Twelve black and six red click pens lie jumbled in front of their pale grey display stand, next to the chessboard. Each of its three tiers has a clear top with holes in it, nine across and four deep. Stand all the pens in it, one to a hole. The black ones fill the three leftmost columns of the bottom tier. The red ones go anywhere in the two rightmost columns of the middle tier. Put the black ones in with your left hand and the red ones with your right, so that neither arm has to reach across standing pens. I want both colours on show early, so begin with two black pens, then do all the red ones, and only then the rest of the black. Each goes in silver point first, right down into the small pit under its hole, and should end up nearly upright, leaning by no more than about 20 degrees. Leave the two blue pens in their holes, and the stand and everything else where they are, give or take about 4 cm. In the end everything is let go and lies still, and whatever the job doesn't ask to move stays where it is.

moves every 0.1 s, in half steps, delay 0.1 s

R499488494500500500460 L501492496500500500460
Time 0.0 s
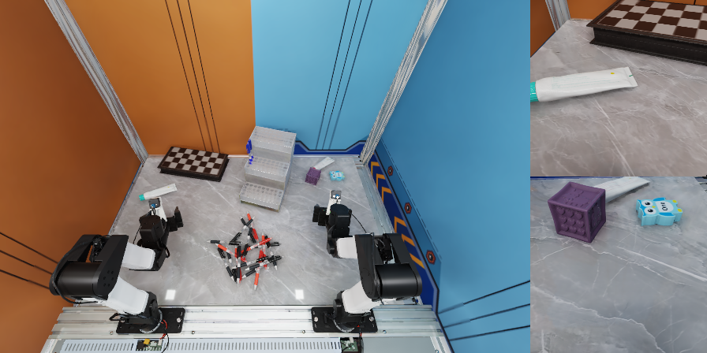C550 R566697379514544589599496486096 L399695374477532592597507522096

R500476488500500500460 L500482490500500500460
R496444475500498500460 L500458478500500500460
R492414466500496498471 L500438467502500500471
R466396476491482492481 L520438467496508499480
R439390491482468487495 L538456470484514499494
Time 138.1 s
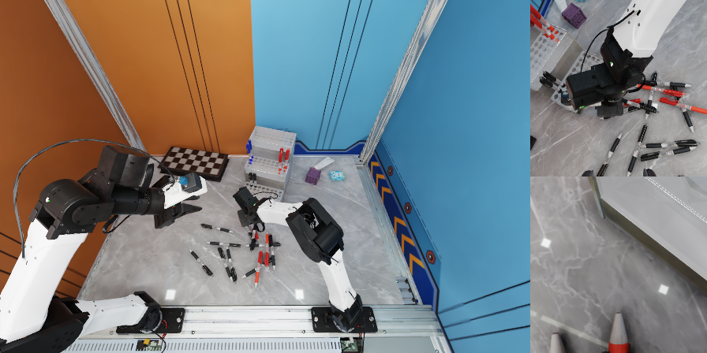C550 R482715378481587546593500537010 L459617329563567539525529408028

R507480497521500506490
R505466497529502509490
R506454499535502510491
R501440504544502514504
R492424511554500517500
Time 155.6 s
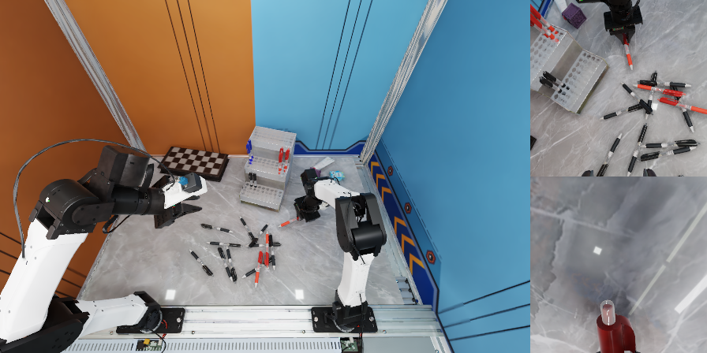C550 R535710376478597512543521412015 L459617329563567539525529408028

R432318626631402531490
R439304605637404518490
R444286592645406509490
R452272569652410500490
R455260551658414493490
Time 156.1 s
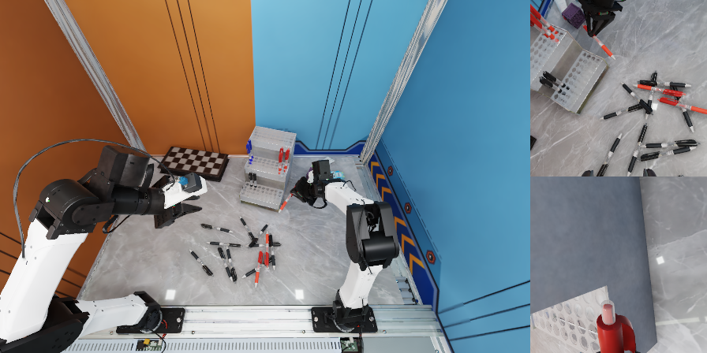C550 R528690394449571548569568474015 L459617329563567539525529408028

R461256528661420485490
R464254508664424480490
R468262488667432472490
R468268472668436468490
R474294461651450469490
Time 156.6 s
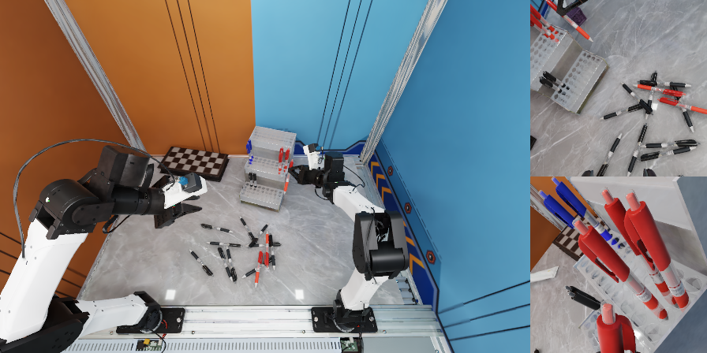C550 R524662401429531563569548554015 L459617329563567539525529408028

R484312455637460473490
R489356468603472481490
R493390485577482489490
R488432508550486494490
R485462530533488498490
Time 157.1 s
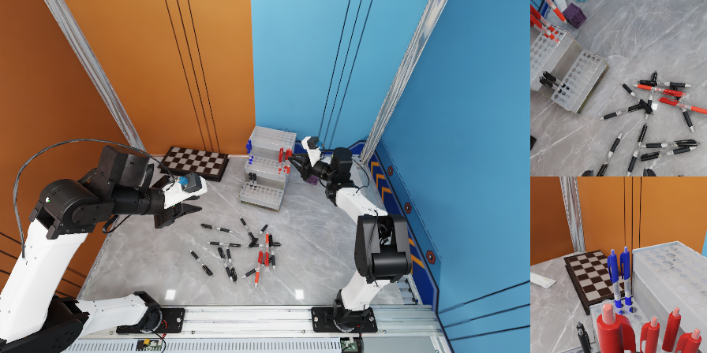C550 R522646400421507561561501579015 L459617329563567539525529408028

R484476532522488500490
R486470522520490501490
R489446502524490502490
R491434494524490502490
R492434490524490502490
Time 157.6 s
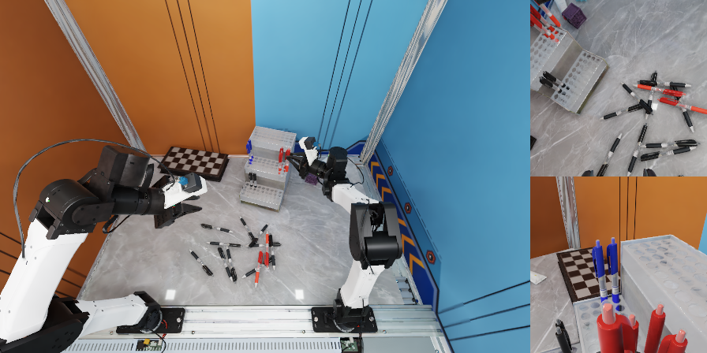C550 R522652407420507560560500580015 L459617329563567539525529408028

R492434490524490502490
R492436490524492502490
R492436490524492502490
R493442491520492501490
R493456491514494500490
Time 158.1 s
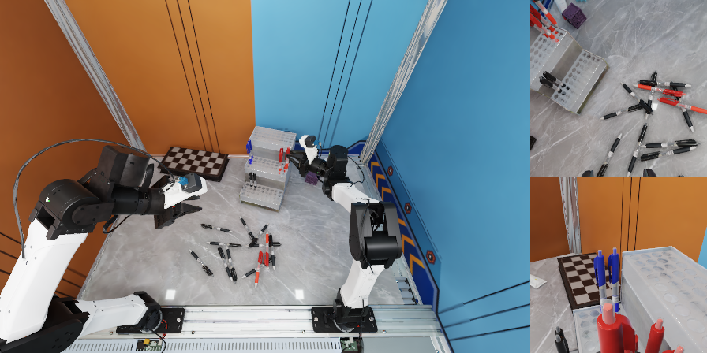C550 R521648407419504559559496581015 L459617329563567539525529408028

R497472491508496501490
R499484492
R501490494
R501492496
R501494496
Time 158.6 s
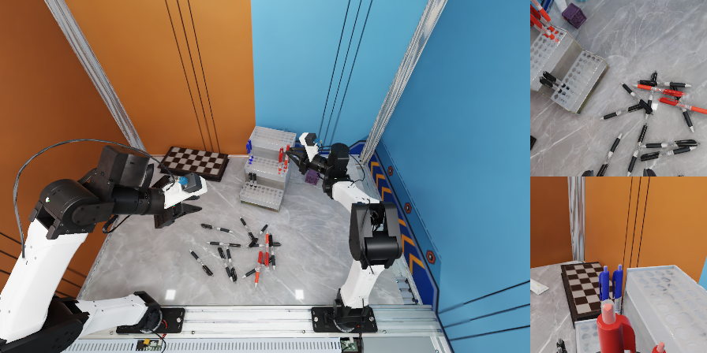C550 R521644406417501556556492582015 L459617329563567539525529408028

R503496496
R500500498
R502506500
R500508502
R500510502
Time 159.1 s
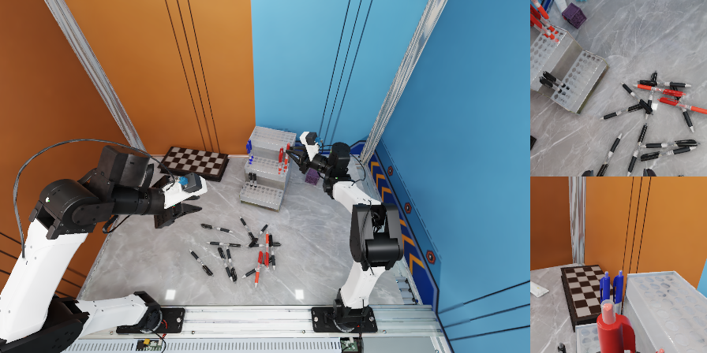C550 R521643405417500556556491582015 L459617329563567539525529408028

R500510502
R500508500
R500508500
R500514502
R501520504
R500534510494502501490
R500546514493502503490
R499552518493502503490
R501560520493502503490
R501552518
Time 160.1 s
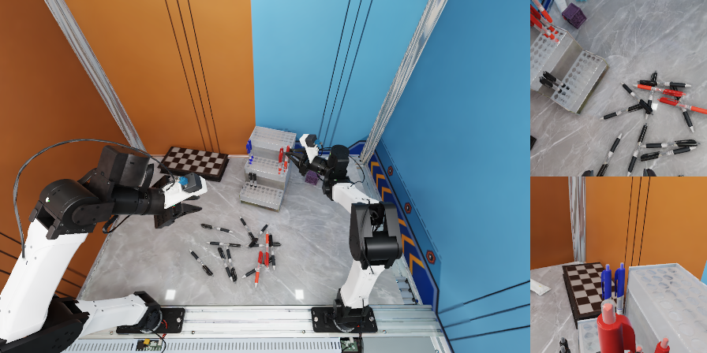C550 R521646406417500556556494582015 L459617329563567539525529408028

R500538514
R500524512
R500520510
R500522510
R500524510
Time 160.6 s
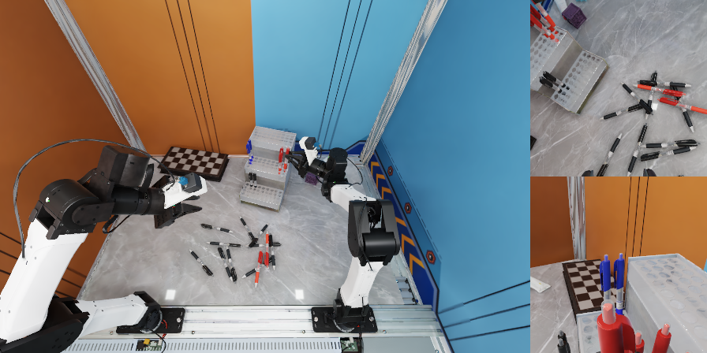C550 R521649406417500556556495582015 L459617329563567539525529408028

R500524512
R500524512
R500522510
R499512506
hold
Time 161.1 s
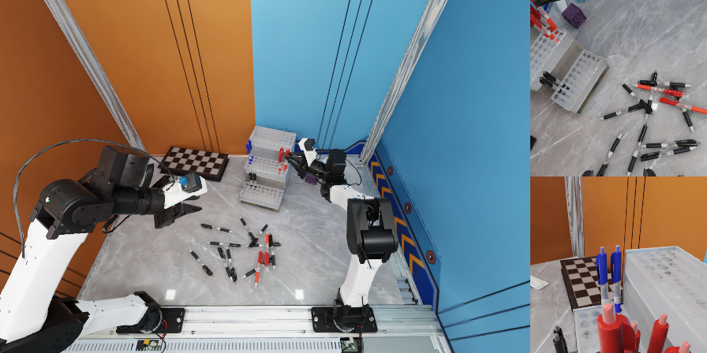C550 R521652408418501557557496582015 L459617329563567539525529408028

hold
hold
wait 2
R498502500
R498506500502500500490
R500514500
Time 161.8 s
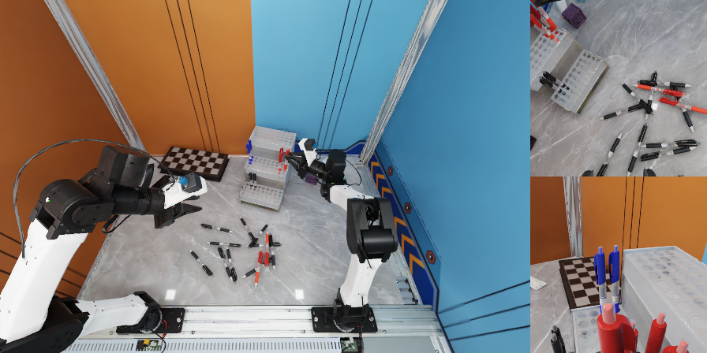C550 R521652408418501558557496582015 L459617329563567539525529408028

R500522502504500501490
R499530506498500500490
R498528510494500499490
R498524514488500498490
R497524516484500497490
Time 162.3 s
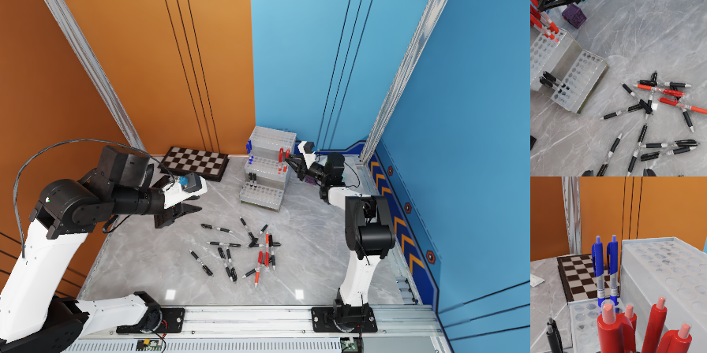C550 R521656409418501558558496582015 L459617329563567539525529408028

R499526520480498497490
R499528520478498496490
R497526516482498497490
R498524510486498498490
R499518506492498497490
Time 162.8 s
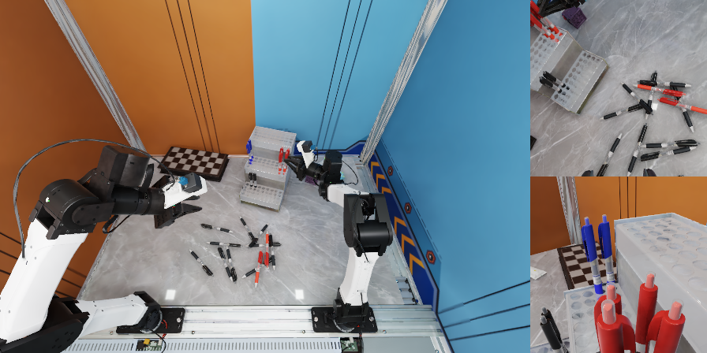C550 R521662411419508558558505581015 L459617329563567539525529408028

R497510504
R499508504
R499506504
R499506504
R499506504
R500506502
R500504502
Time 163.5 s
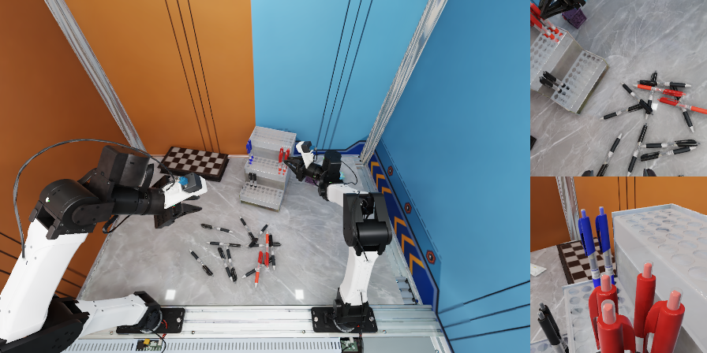C550 R521663412419509558558506581015 L459617329563567539525529408028

R500504500
R500504500
R500504500
R500504500
R500504500
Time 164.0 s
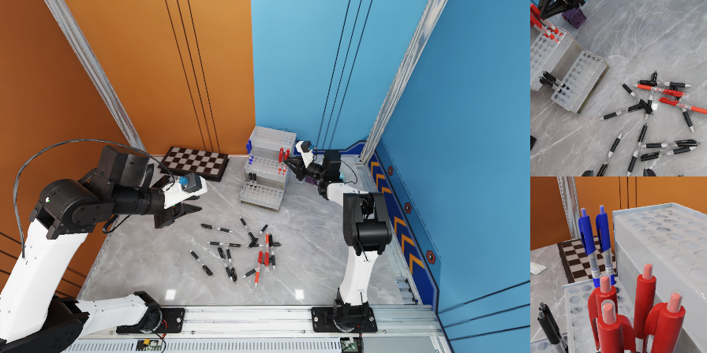C550 R520663412418510557558505582015 L459617329563567539525529408028

hold
R500504500
R502504500
hold
R500504500498500502514
R500504500498500502505
hold
R500492498
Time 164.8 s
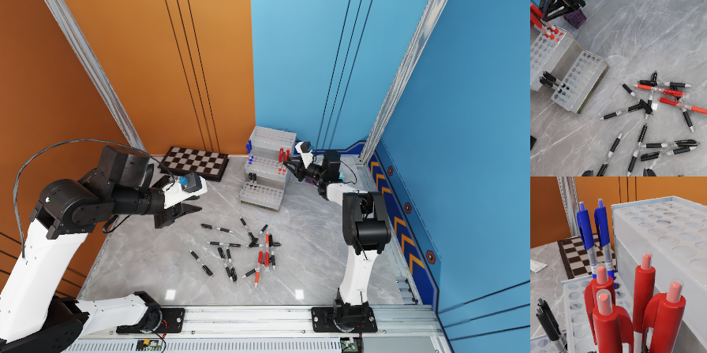C550 R520665412418511557558507581022 L459617329563567539525529408028

R500482498
R500482498
R500484498
R505482495
R510480492
R526474478
R539470464
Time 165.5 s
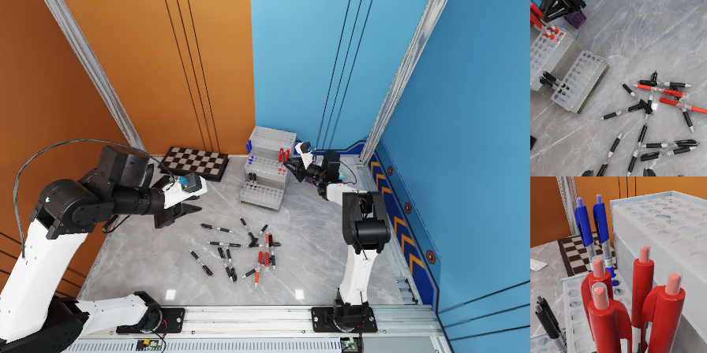C550 R520666412418511557557508581020 L459617329563567539525529408028

R531466440487500504500
R511466425473500505500
R463488398444500509500
R429514380419500510500
R411548367401504507500
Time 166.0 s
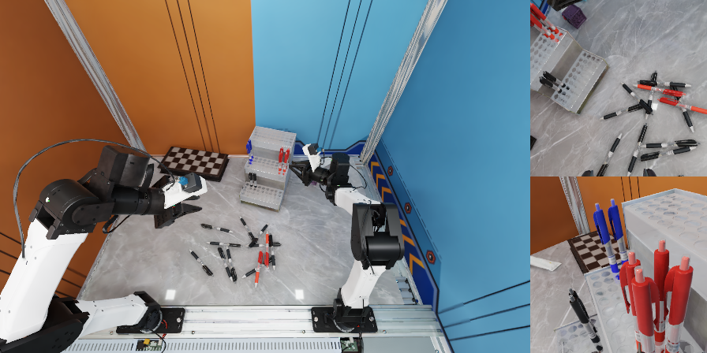C550 R523660400419516556558520579020 L459617329563567539525529408028

R414572361392508502500
R425594371386516490500
R427606380383520482500
R425614382385524470500
R427608382389526459500
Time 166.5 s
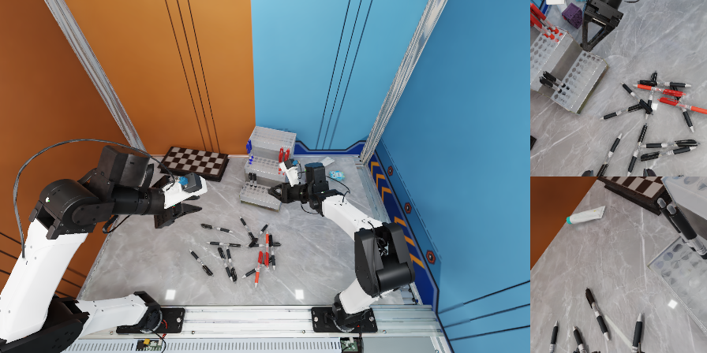C550 R503671375420547536560561552020 L459617329563567539525529408028

R442596376400530446500
R458598369406532435500
R487598350414534420500
R510588339422534409500
R536568338440532400500
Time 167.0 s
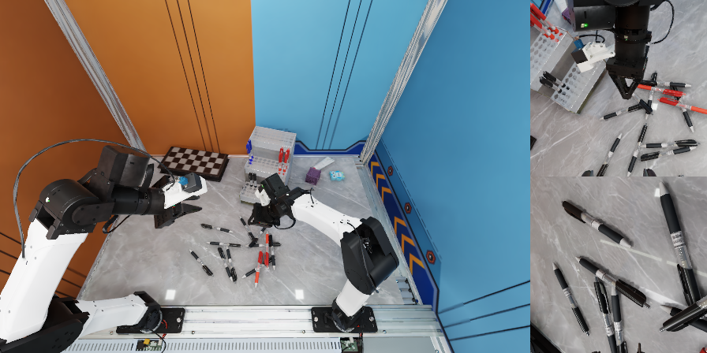C550 R486686350444583506583555510020 L459617329563567539525529408028

R558552342455530395500
R570550376471526408500
R575552409483522424500
R567548455491518448500
R554540481496512465500
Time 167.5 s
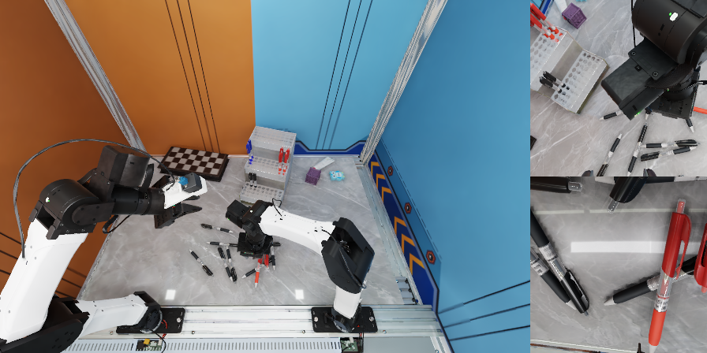C550 R488695324487599490599512493020 L459617329563567539525529408028

R542530491498508475500
R534522490497502481500
R528516491497500483500
R526514490496500485500
R526514490496500485500
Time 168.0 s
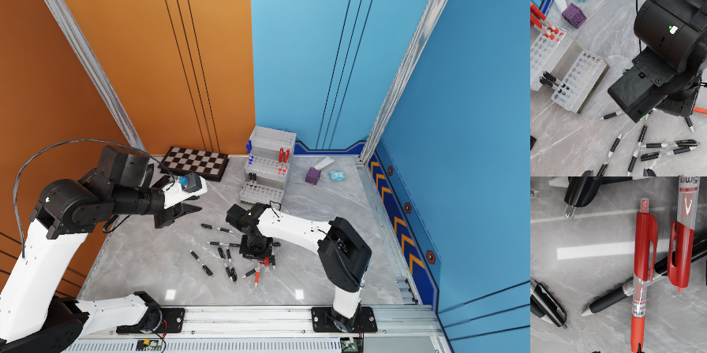C550 R491697324494599490599505488020 L459617329563567539525529408028

R524514488496500485500
R524512488496500487500
R518508489496498489500
R511502494497498493500
R505500497
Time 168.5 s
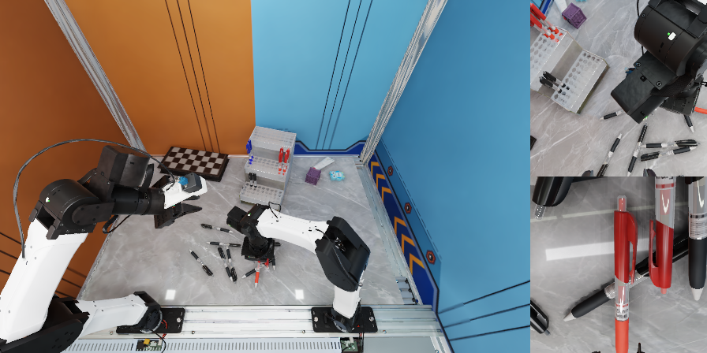C550 R494699323500599489599499488020 L459617329563567539525529408028

hold
R496496501
R496496501
R496496501
R495496503
R495496503
R495496503
R495498503
R496498501
hold
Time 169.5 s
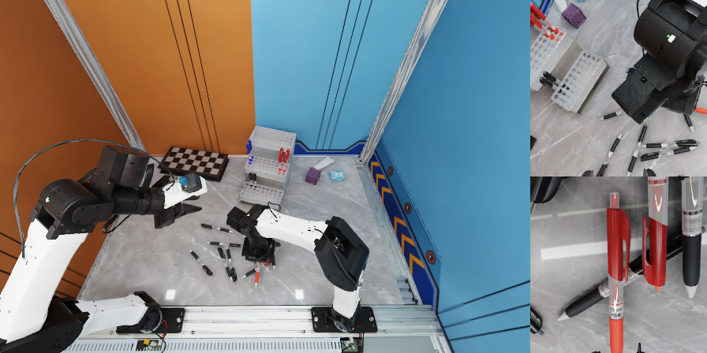C550 R495699323501599488599498488020 L459617329563567539525529408028

hold
R498508502
R498516502
R496538501502500502500
R498558502
R502566498
R500562500
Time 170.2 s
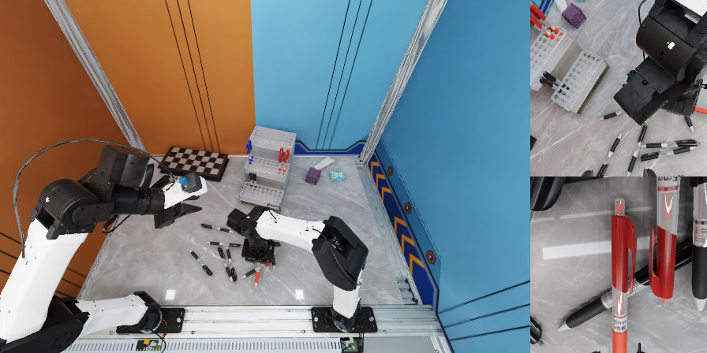C550 R494703323500599489599498489020 L459617329563567539525529408028

R496548501
R495538503
R498534500
R502532498
R505528497
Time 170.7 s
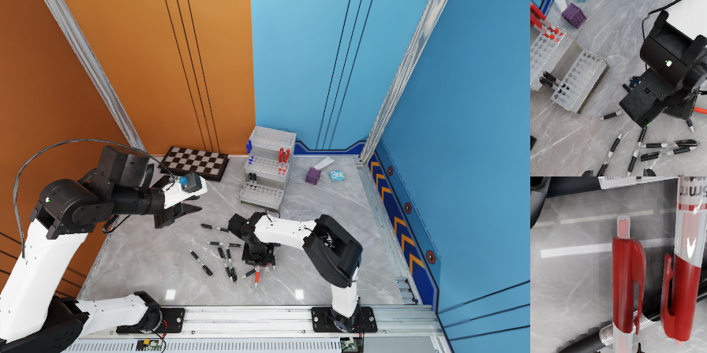C550 R494710323500599489599499489020 L459617329563567539525529408028

R505524497
R505520497
R505516495
R507514495
R509514493
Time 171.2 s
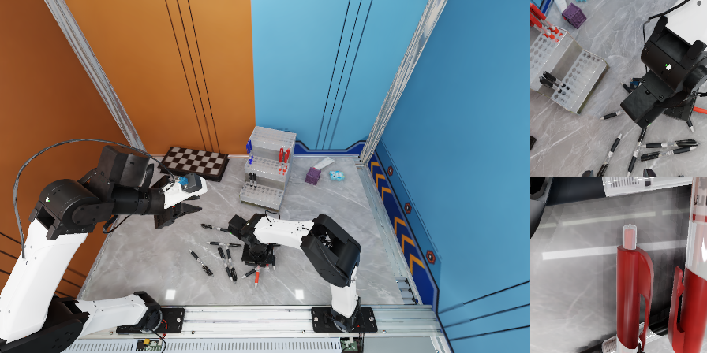C550 R493712324499599490599500489020 L459617329563567539525529408028

R509514493
R507512495
R503508496
hold
hold
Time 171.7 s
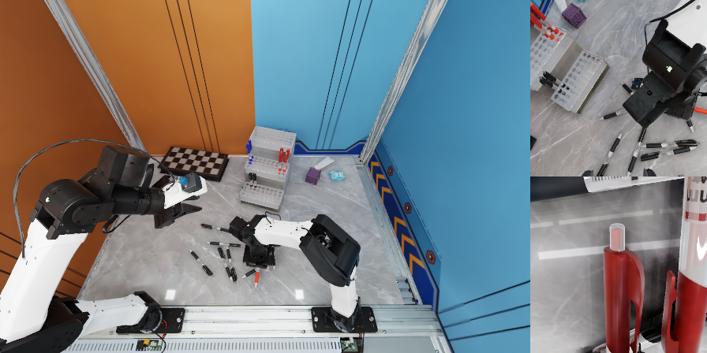C550 R494714323500599489599499489020 L459617329563567539525529408028

hold
R500502500500500502486
R500502500500500502486
R500502500500500500494
hold
hold
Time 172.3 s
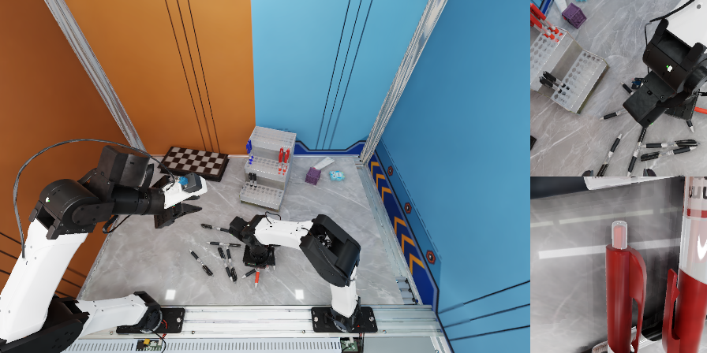C550 R494713323500599489599499489010 L459617329563567539525529408028

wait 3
R502494498
R504488499
R492464509503498507490
R482440519507496515490
R456410557521490540490
R431380592535488565490
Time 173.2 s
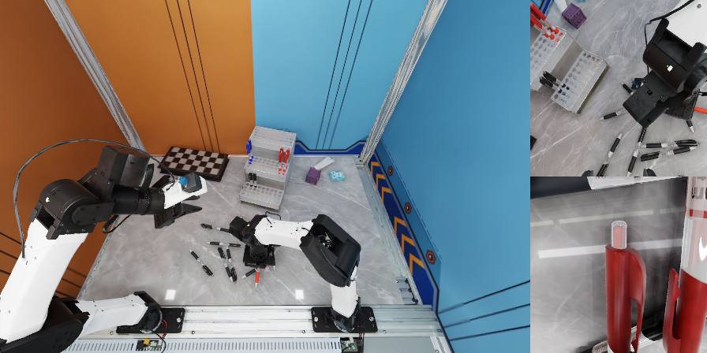C550 R494713323499599489600500490010 L459617329563567539525529408028

R415350627554482584490
R414338644568480591490
R421334651582472587490
R425330653594468581490
R431324665609466574490
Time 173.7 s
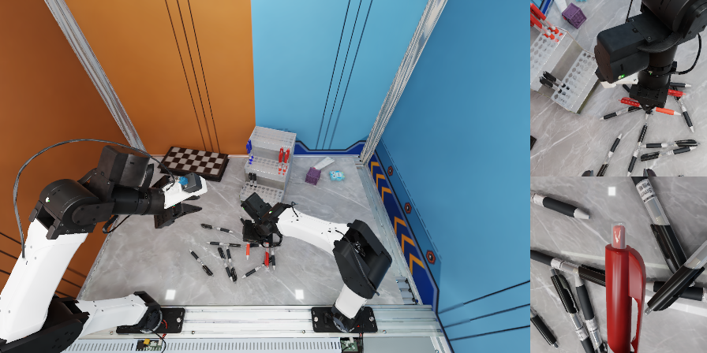C550 R484693345457588518590543506010 L459617329563567539525529408028

R437316674624466568490
R461302666640470559490
R483290657650474550490
R512284630658484537490
R534280609661490530490
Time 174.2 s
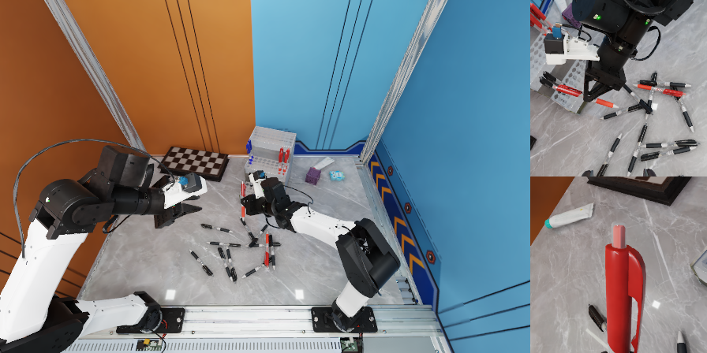C550 R479673374429545555571549551010 L459617329563567539525529408028

R557296571653496520490
R568310542646500515490
R577358515612496509490
R579402499581488504490
R605420502555494501490
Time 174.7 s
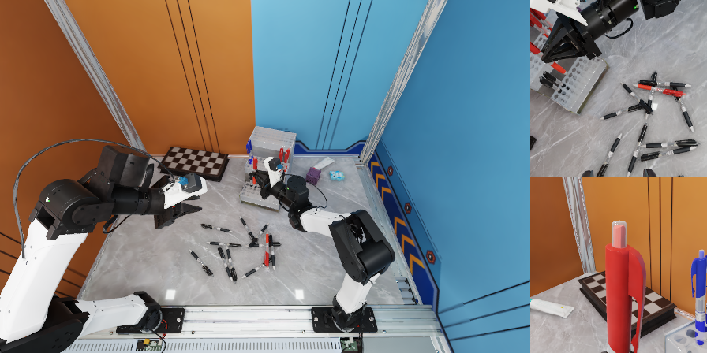C550 R492654389427495568568508573010 L459617329563567539525529408028

R628424510540502503490
R618432524534510504490
R596432531530512503490
R546452538524504502490
R508478548516498501490
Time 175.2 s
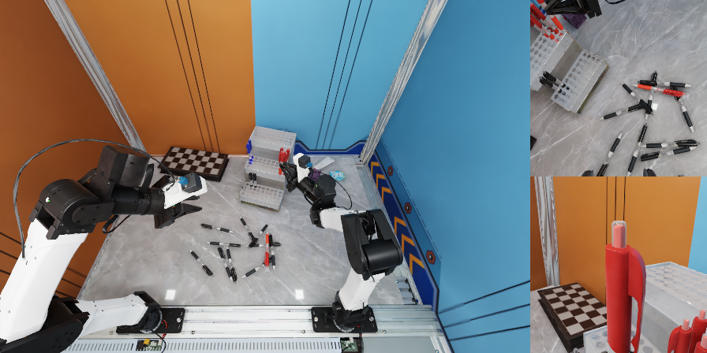C550 R516651396433485573574497567010 L459617329563567539525529408028

R494488548514496500490
R495484538512496502490
R499462518516498503490
R501446508520498503490
R502440502520498503490
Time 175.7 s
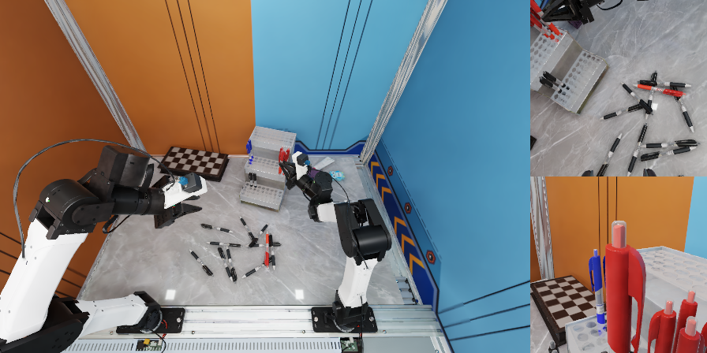C550 R515657403433488573574499568010 L459617329563567539525529408028

R504442503518498503490
R504446503518498503490
R504446503518498503490
R502452502516498503490
R500468500510498502490
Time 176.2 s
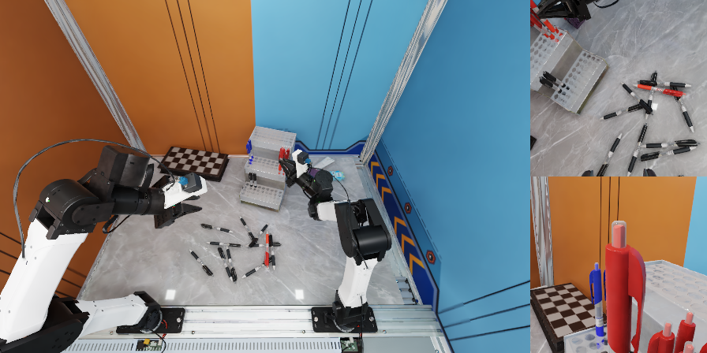C550 R515653404432484572573496568010 L459617329563567539525529408028

R500484498
R502492498
R502496498
R504496499
R504496499
R502496498
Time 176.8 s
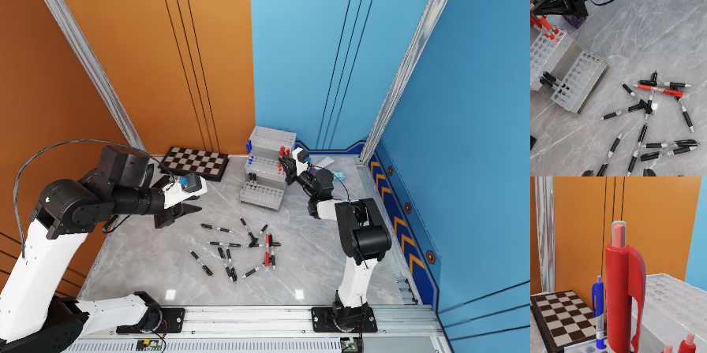C550 R514651404431481570572494569010 L459617329563567539525529408028

R500496498
R500496498
R500496498
hold
hold
hold
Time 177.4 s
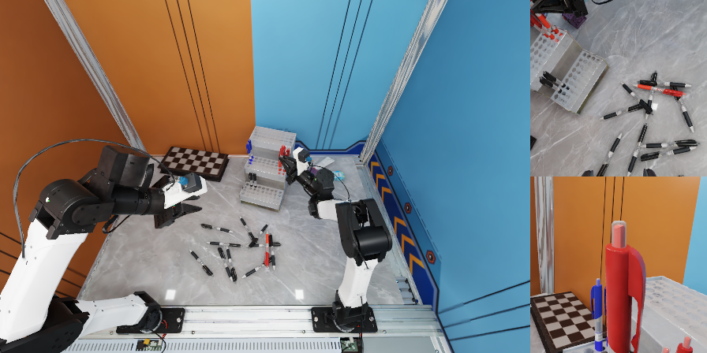C550 R515650404432481570572493569010 L459617329563567539525529408028

R500504500
R500504502
R500508502
R499512504
R500524510498502500490
R500536514496502497490
R499546516
R499556520
R499558518
R499550516
R500536512
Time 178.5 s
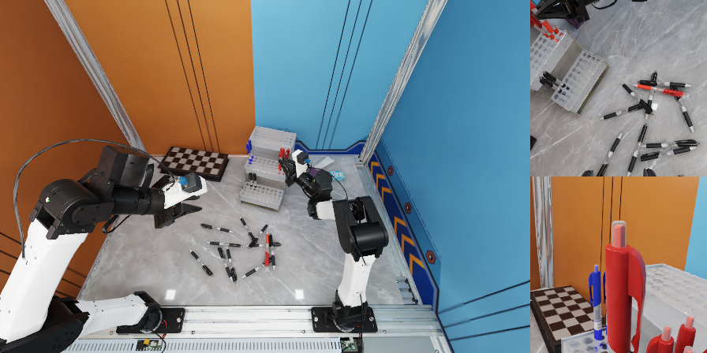C550 R514655405431482571572495569010 L459617329563567539525529408028

R501530508
R501526508
R501526508
R501526508
R501528508
